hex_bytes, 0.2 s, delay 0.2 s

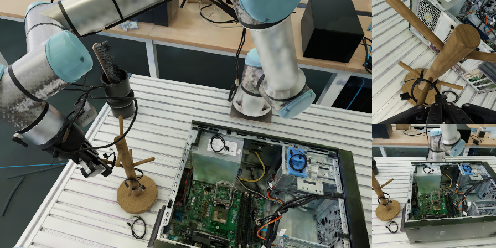R -195 549 312, 42 91 -1, 47 -22 -85, 2. Camera 742, 0 77 64, 100 0 0

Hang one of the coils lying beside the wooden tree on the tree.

7FA8057A78078057F7CD5
